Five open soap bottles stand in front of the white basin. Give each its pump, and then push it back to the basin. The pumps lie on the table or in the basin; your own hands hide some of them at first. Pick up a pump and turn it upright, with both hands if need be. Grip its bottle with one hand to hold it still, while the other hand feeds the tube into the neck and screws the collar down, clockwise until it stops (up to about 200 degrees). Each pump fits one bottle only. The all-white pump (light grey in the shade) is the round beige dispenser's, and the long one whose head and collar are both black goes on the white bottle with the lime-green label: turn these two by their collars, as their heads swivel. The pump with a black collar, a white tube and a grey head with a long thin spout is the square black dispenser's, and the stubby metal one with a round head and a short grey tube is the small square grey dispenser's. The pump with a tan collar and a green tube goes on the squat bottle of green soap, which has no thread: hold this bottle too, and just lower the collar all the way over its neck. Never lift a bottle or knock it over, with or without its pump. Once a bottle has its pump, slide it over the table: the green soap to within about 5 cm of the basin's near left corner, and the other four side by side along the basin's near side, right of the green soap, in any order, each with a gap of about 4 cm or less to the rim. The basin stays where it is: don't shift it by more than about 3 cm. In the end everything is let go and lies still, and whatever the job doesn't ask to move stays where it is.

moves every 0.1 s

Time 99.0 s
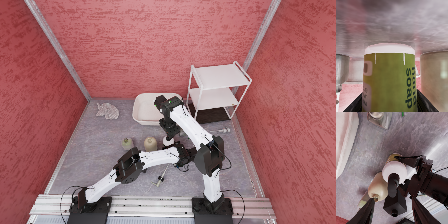C551 R502677356498600507556507417056 L500709356466553577408500460065

R500503502
R500501501
hold
hold
hold
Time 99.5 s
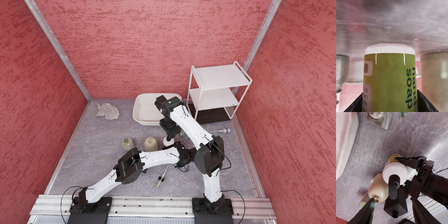C551 R502678357498600507555507417056 L500709356466553577408500460065

R511499509503503500495 L502500504500501500505
R523497519506505500495 L503500507
R533496527508506499490 L505500510500503500500
R539495527509506499490 L504500516
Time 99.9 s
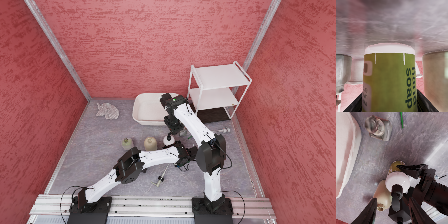C551 R508679362499600509550509414048 L501709357467554578408500461065

R538494524509504499490 L503500520500503501500
R537494521509503499492 L502500523
R537492521510503499495 L501500527500503501500
R537493520510504499500 L501500529501503501500
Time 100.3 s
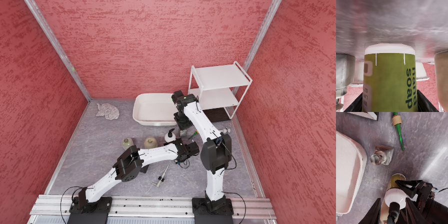C551 R522681371502599515542513410036 L503709363471555578407501465065

R537493520510504499500 L500500530502503502500
R538494519510504499500 L499501529502503502500
R538495519511504498500 L499501529502503503500
R539496518511504498500 L499501529502503503500
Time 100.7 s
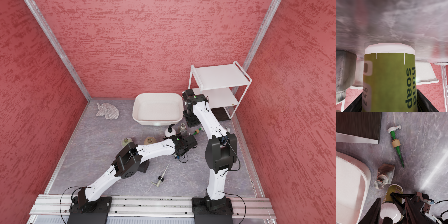C551 R535683377505598520534517408036 L504709371474556579405502468065

R539497517511504497500 L498501527502502503500
R540498515510504497500 L498501525503501503500
R539499514510505497500 L498502523503501503500
R539502511509505496500 L498502519503500503500
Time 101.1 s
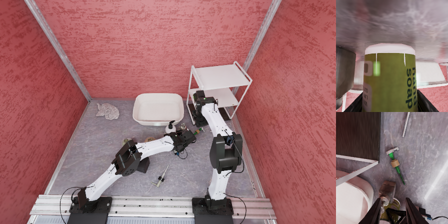C551 R547687380509597523528520406036 L504709377476556579405502470065

R538504508509505496500 L498502516503500503500
R537505507508505495500 L497502514503499503500
R538506507507505495500 L496502511503499503500
R539506508507505495500 L496502509502499503500
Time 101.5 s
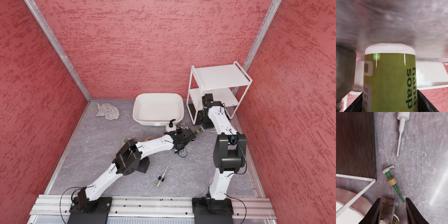C551 R562693381515596525519522404036 L505709380477556580404501471065

R539507507506505495500 L496502507502498503500
R539510507504505495500 L495502507503498502500
R539512508503505494500 L495502506503498502500
R538516509502505495500 L494502505502498503500
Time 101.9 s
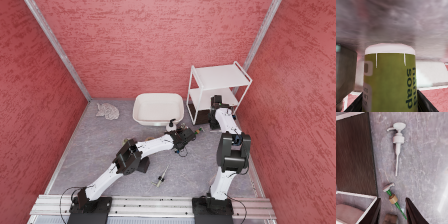C551 R575696383521594527511525404036 L505709380477556580404502471065

R535522507500505495500 L494502504502498503500
R530522506499504496500 L494502503502498503500
R524518506499502497500 L495502503502498502500
R520514506500501497500 L496501502
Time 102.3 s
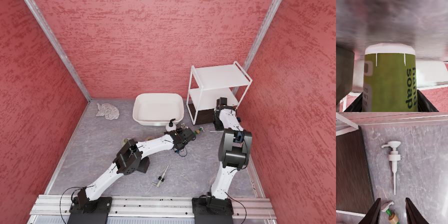C551 R584703384525594523505523403036 L504709381476554581404501470065

R517510506500501497500 L496501501
R513506506 L498501500
R508506505 L498501500
R506505505 L499501499
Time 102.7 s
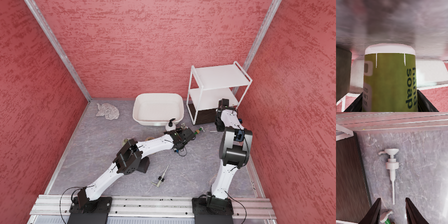C551 R588706384526594522504522402036 L504709382475553581405501470066

R504506505
R504509503500499499500
R504512501
R503512499
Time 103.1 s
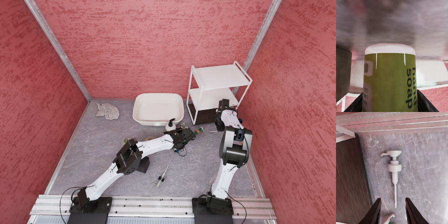C551 R589707386527594523503523403036 L504709382475553581405501470066

R502509499
R501506499
R501505499
R501505498
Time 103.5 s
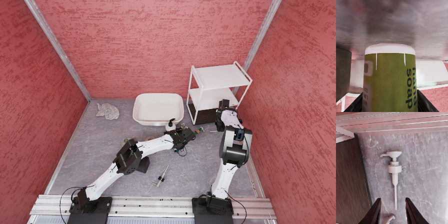C551 R589708386527594523503523403036 L504709382475553581405501470066

R501505498
R501504498
R500502500
hold
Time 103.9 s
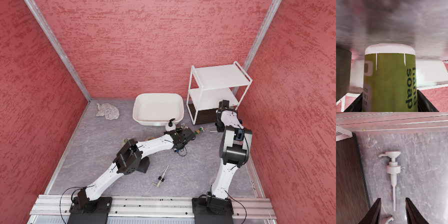C551 R589709385527594523505523403036 L504709382475553581405501470066

hold
hold
hold
R499503501498496496500 L500501500499500501517
R499507502497493492500 L500501500500500501517
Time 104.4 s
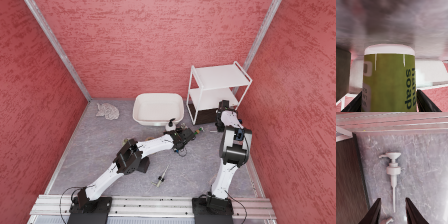C551 R590709385528593523506522403036 L503709381474554580405500469076

R498509503497490489500 L500500500500500500511
R497510504497488488500 L502497501
R499513508498491491500 L502496501
R504517511500494494500 L502496501
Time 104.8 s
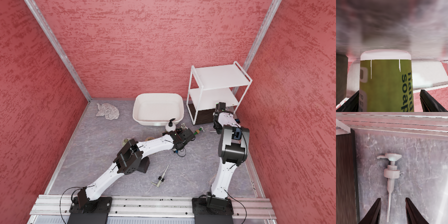C551 R590713385534592521516517403036 L503710381473554580405498469081

R507521510500497497500 L501493495501499499500
R507521508 L501490489500499500500
R506515507 L503485481
R506509506 L503481478
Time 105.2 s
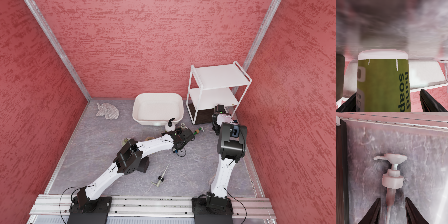C551 R591721387535591521520515403036 L502710380472554579406498467081

R505504505 L506479478
R503502504 L508476479
R502502503 L508473483
R502502502 L508471487502500497500
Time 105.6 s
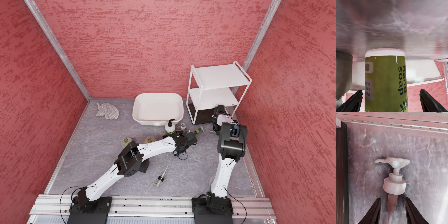C551 R592722388536591522520516403036 L504708375471554579405497468081

R502502501 L507475489
R501502501 L506478489
L506480489
R501501501 L507482488501502499500
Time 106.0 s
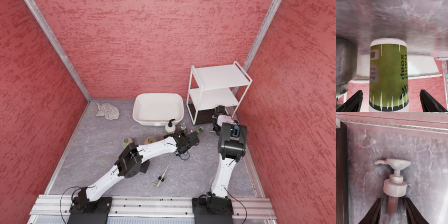C551 R592722388536591522520516403036 L505704373472554580406500467081

R501502500499501500500 L506485488
L505488490
L503488493
L502488495
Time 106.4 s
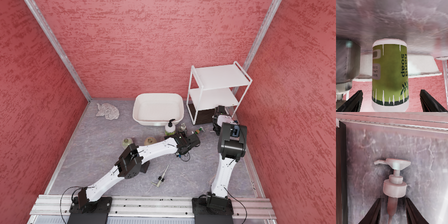C551 R592723388536591522520516403036 L506704371473554580405499468081

L502487495
L502487495
L502488496
R500500500500500500495 L502488497
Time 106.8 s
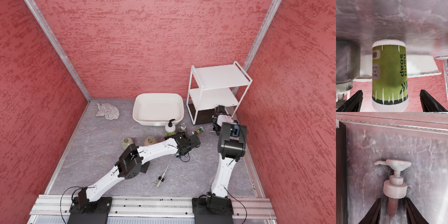C551 R593723388536591521520515403035 L506704370472554580405498468081

R500500500500500500495 L502488498
R500500500501500500490 L501489500
R499499501501500501490 L500492501
R499499501501500501490 L500497501
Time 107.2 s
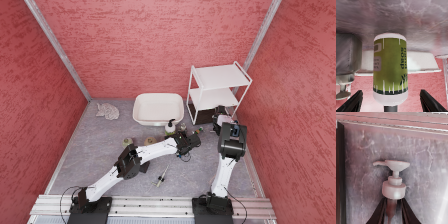C551 R593723388537591521520514403022 L506701370473553580405500469081

R499499501501500501490
R499499501501500501490
R499499501501500500492
R498499501501500500494
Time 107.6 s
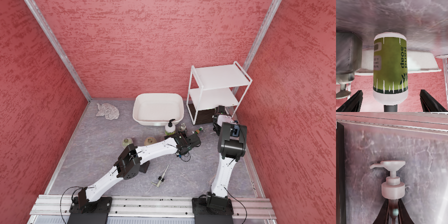C551 R593723388537591521519514403012 L506701370473553580405500469081

R499499501501500500494
R499499501501500500495
R498499501500500500495
R499499500500500500505
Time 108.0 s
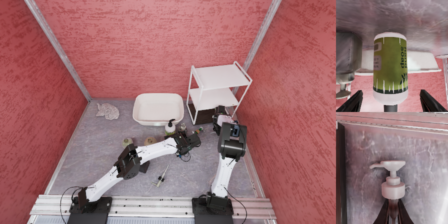C551 R593723388537591521519515403011 L506701370473553580405500469081

hold
hold
hold
R496494495499500501500 L499489492496500497495
R494489491497500501500 L497476484492499493495
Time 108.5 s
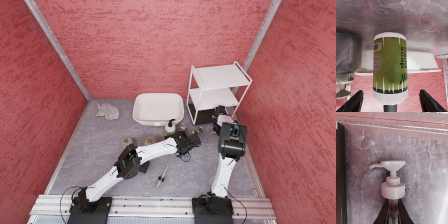C551 R593723388537591521519515403011 L506700370473554580405500468079

R494488490497500501500 L498474483492499492490
R493470492500501499500 L498462479491499487490
R491452497504501496500 L497458474490498485490
R482439503511497490500 L493460471488497483491
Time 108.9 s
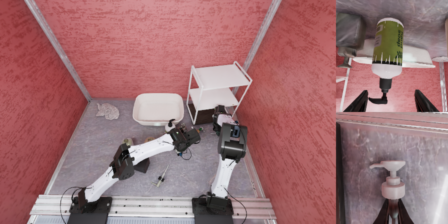C551 R591719386537591519518513403011 L505687365479561576406510466064

R475433508516494484500 L491462469487495481494
R472440507518492480500 L487470468486494481500
R474449506519492479500 L486477468485492482500
R479456505519492478500 L485485468484491483500
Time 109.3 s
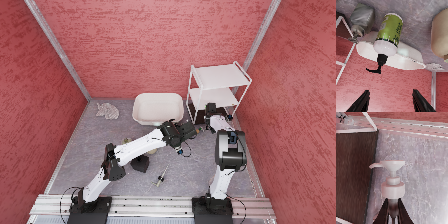C551 R579705386547581536531523408011 L501673358487571570412525459061

R482455506520492477500 L485491467484491484500
R482450507522491477500 L485494468484490484500
R480447507523491477500 L484494468483489485500
R479446506523490478500 L485496470483489485500
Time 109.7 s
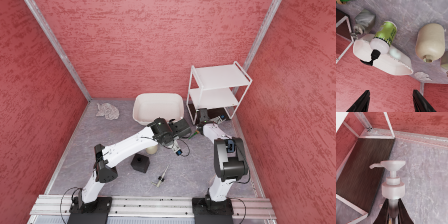C551 R571697385555565553547529417011 L496667351493580560421533448061

R478446506523490478500 L485499471483488486500
R477446504522489479500 L486501474484487486500
R476446502521488479500 L486502479484486486500
R474445501521487480500 L487504485484485486500
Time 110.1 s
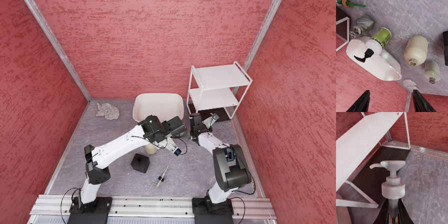C551 R562688384556545570564530430011 L492663344499586551433537435061

R472445500520486480500 L488506489484485486500
R472446501519485482500 L490507491485484487500
R472447501518483483500 L492508491485484487500
R473448502517481484500 L493507492486484487500
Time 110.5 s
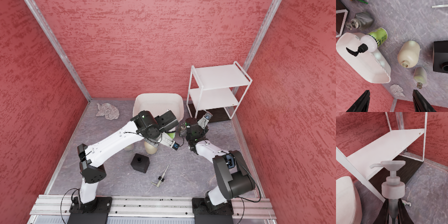C551 R553680383548527583580525446011 L487663344503590542450538422061

R472450503516479484500 L493507492485484487500
R469453508515477485500 L494506493486483487500
R466456511514475486500 L496505493486483487500
R466458512513473487500 L496506492486483487500
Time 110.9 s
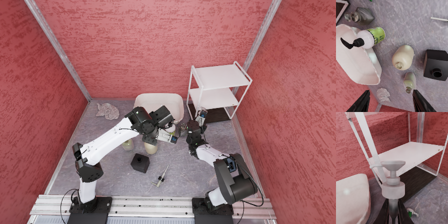C551 R545672385532515593592516466011 L485662345507593535468536412061

R466460512512472487500 L497506492486483487500
R467462511511471488500 L497505493486483487500
R469462510511471489500 L499503494486483487500
R473461510511471490500 L500502494486483487500
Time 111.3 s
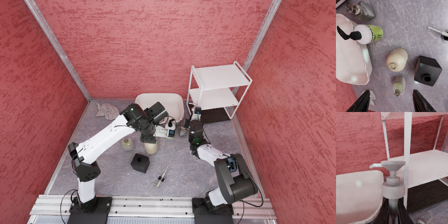C551 R536669389507511599599507492011 L482662345512595528488530405061

R474458510512471492500 L500502493486483487500
R474456507513471493500 L500502492486483487500
R473457502513470494500 L500501492486483487500
R468464493512469495500 L501500493486483487500
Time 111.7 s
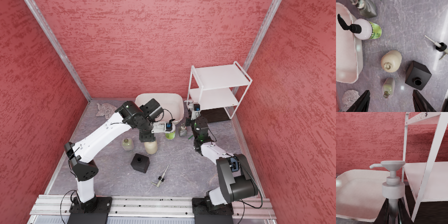C551 R532666391486508599599502513011 L480661344517596523505523403061

R465467486512469496500 L502501494486483486500
R460471476513469496500 L503502494485483487500
R458474469514470496500 L503501495485483486500
R459481464514472496500 L506499496487484486500
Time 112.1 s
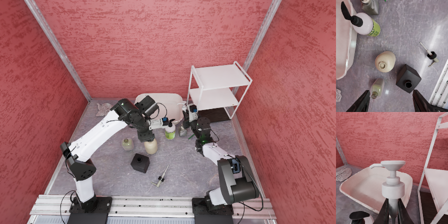C551 R522664386457506590590498543011 L478660344523596516526510404061

R460487462514473497500 L506499496487485487500
R466486467513478498500 L507499496489488488500
R466486466514479498500 L507499497490488489500
R466487464516479498500 L507500497490488489500
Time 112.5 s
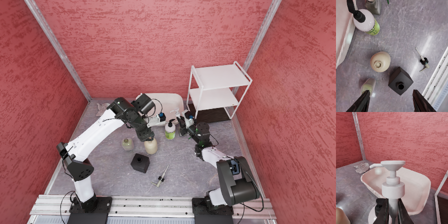C551 R514668378442505581581496558011 L478660344528595513538501408061

R468488465516481498500 L507499498490489489500
R468491464515481498500 L507499499490489489500
R469494465515481498500 L508499500491489489500
R469498465514482498500 L508500500491490489500
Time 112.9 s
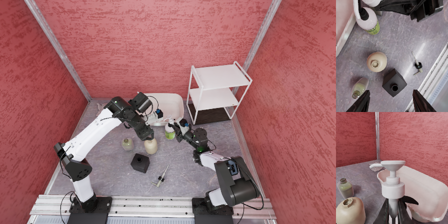C551 R503671367427501568568489573011 L477659345533594511550492414061

R470504464513482498500 L509501500492490489500
R470506463513483499500 L509501502492491489500
R472505465513484499500 L509501503493492489500
R480498475512488500500 L510501503494494491500
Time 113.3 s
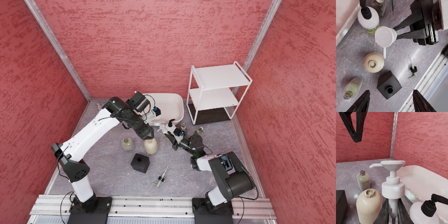C551 R495678357417501556555485582011 L477659345538592510558485420061

R483494480511490501500 L510504500495497493500
R484493482510491501500 L511506499496499494500
R483497481508491500500 L510508498496500495500
R485498483507492500500 L510507498497501496500
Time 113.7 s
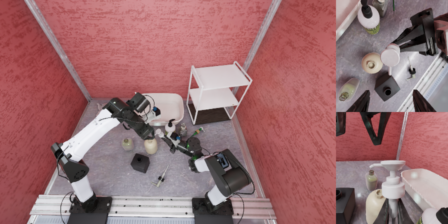C551 R491679353413499550549482585011 L478660346539592509560482422061

R488497486506494500500 L510504498497501496500
R490497488506495500500 L509504497498502496500
R491497489506495501500 L509505498497501496500
R492498490506495501500 L508505497497502496500
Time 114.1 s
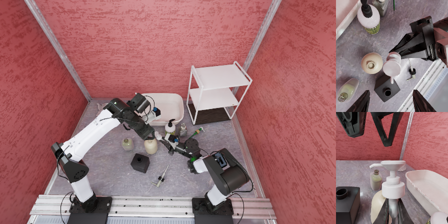C551 R488680350411500545545481587012 L478661346539592509560482422061

R492498490505496501500 L509504498497502496500
R491496489505495501500 L509505497497502496500
R493493491506496501500 L509504497497502496500
R495493494506497501500 L509504497497502496500
